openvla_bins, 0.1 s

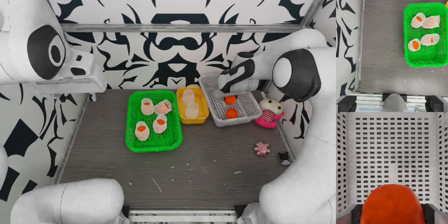R 349 -80 1032, 2 62 78, 99 -14 9, 60. L -276 -43 557, 0 62 79, 100 -4 3, 78. Camera 858, 1 -62 -79

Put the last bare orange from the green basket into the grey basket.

128 130 131 128 128 128 148 128 128 128 128 128 128 255
